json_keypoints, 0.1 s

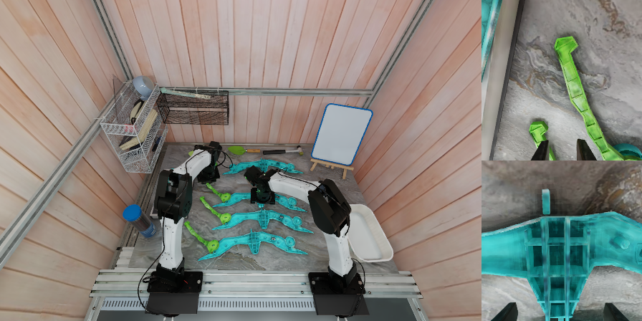R 337 -42 40, 20 -3 -98, -5 -100 2, 64. L 415 228 79, 11 17 -98, 34 -93 -13, 21. Camera -128 67 886, 65 -1 -76, 0 -100 1
{"right": {"points": [313.4, -38.2, 157.6, 339.3, -0.2, 39.1, 335.0, -83.7, 40.9]}, "left": {"points": [402.5, 206.7, 196.4, 422.1, 208.6, 76.2, 408.3, 246.8, 81.6]}}

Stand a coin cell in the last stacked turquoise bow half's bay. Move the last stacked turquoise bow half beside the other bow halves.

{"right": {"points": [326.6, -39.2, 195.4, 354.6, -0.1, 77.7, 350.2, -83.8, 78.7]}, "left": {"points": [409.2, 218.7, 210.3, 429.1, 216.9, 90.3, 422.8, 256.7, 95.5]}}
